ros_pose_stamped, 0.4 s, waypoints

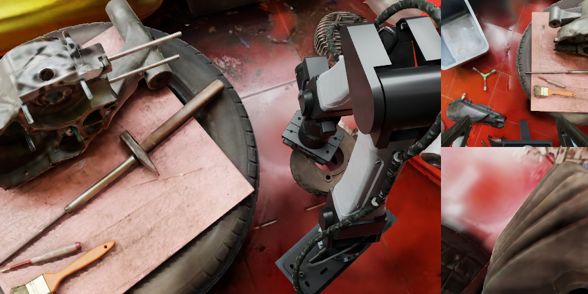R 166 -357 124, -1 0 -100, -95 -30 1, 47. L 272 296 522, 46 2 -89, -1 -100 -2, 93. Camera 36 -21 1026, 26 -22 -94, -64 -76 0
right_pose: {position: {x: 0.1662, y: -0.3570, z: 0.1235}, orientation: {x: 0.807, y: -0.590, z: -0.005, w: 0.002}}
right_gripper: {position: 0.0470}
left_pose: {position: {x: 0.2721, y: 0.2962, z: 0.5218}, orientation: {x: -0.972, y: 0.008, z: -0.236, w: 0.010}}
left_gripper: {position: 0.0932}

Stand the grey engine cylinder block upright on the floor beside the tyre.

right_pose: {position: {x: 0.1577, y: -0.3744, z: 0.0989}, orientation: {x: 0.802, y: -0.595, z: -0.002, w: 0.052}}
right_gripper: {position: 0.0030}
left_pose: {position: {x: 0.2720, y: 0.2962, z: 0.5218}, orientation: {x: -0.972, y: 0.008, z: -0.236, w: 0.010}}
